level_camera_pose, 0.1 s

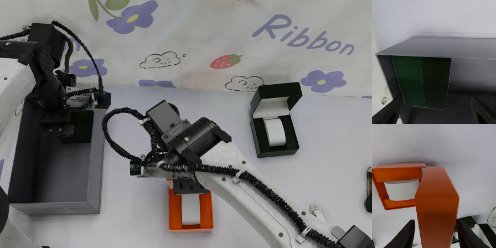R 10 688 229, 1 98 19, -4 -19 98, 54. L -275 694 368, -3 99 10, 6 10 -99, 90. Camera 826, 0 90 44, 100 0 0
R502672307501598519496481598054 L431673342497599510506510401090

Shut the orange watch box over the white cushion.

R502672308500598521498479598036 L430660337499600508504508400090
